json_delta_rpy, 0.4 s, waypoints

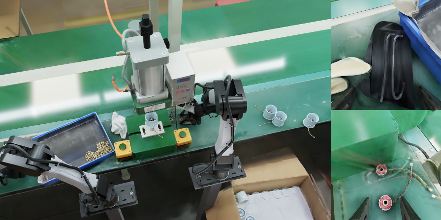R 303 -156 17, 24 70 -67, 94 -35 -2, 42. L 250 591 16, 60 -21 -77, -33 -94 -1, 87. Camera -453 118 1215, 56 -14 -82, -25 -97 0

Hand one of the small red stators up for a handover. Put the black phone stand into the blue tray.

{"right": {"position": {"x": 0.0, "y": -2.1, "z": -1.3}, "rotation": {"roll": -0.8, "pitch": 0.1, "yaw": -0.2}, "grip": 0.45}, "left": {"position": {"x": 3.9, "y": -2.7, "z": -2.5}, "rotation": {"roll": -0.6, "pitch": 0.2, "yaw": 0.1}, "grip": 0.93}}
